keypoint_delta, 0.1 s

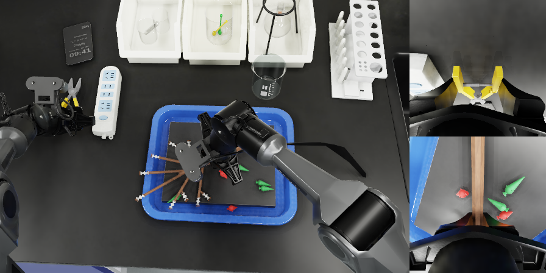R -11 807 354, -18 98 13, 44 20 -88, 15. L -366 815 472, -1 80 60, -100 -2 2, 59. Camera 850, -3 89 45, 100 4 0

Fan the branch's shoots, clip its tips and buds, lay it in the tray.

R506497499520505489508499516 L501500498506497504497493507
